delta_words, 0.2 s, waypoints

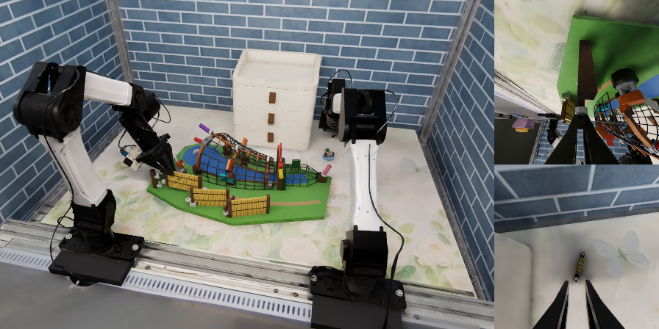R 318 659 1055, 22 74 63, 95 -1 -32, 23. L -217 610 754, 48 87 -13, 26 1 97, 8. Camera 704, 0 62 79, 100 0 0

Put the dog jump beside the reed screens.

R right 5 up 16 tipaway 2 cw 3 tipright 1 close 1 L right 0 close 8
